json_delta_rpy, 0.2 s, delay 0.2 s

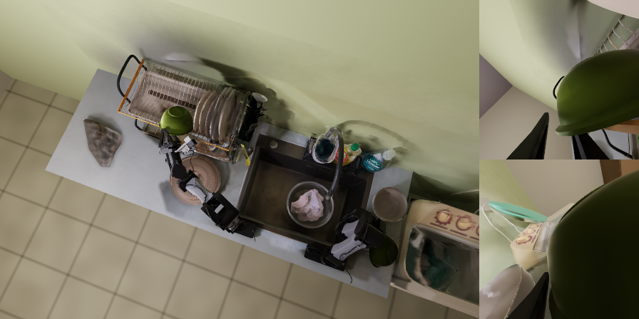R 194 -446 63, -3 -99 -12, -85 9 -52, 32. L 265 627 353, 79 53 31, 43 -11 -90, 32. Camera -6 209 1535, 21 7 -97, 33 -94 0

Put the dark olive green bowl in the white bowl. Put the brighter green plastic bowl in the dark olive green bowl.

{"right": {"position": {"x": -0.2, "y": 0.3, "z": -0.3}, "grip": 0.35}}
